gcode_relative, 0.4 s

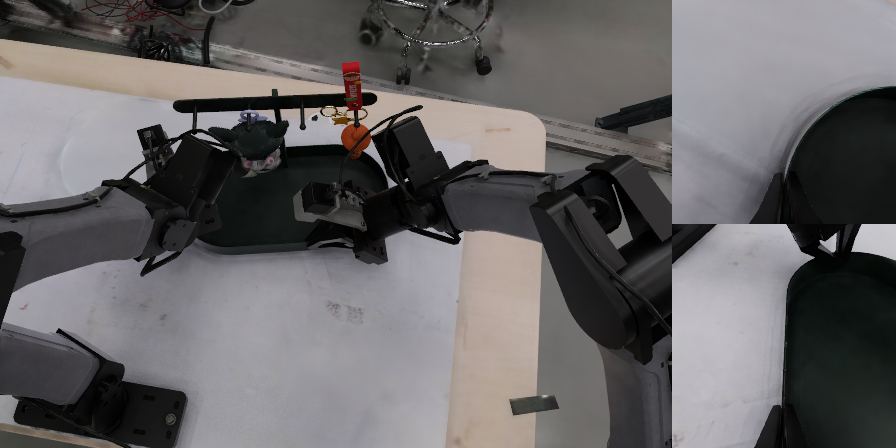R 259 94 26, -23 79 -57, 96 28 0, 4. L 276 290 26, 48 29 -83, 49 -87 -1, 5. Camera -87 7 827, 43 7 -90, 17 -99 0

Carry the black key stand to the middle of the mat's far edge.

T1 G91 G1 X0.6 Y2.5 Z27.8 A0.1 B-0.2 C0.0 S0.3
T2 G91 G1 X3.8 Y0.8 Z30.0 A0.1 B-0.3 C-0.6 S0.6
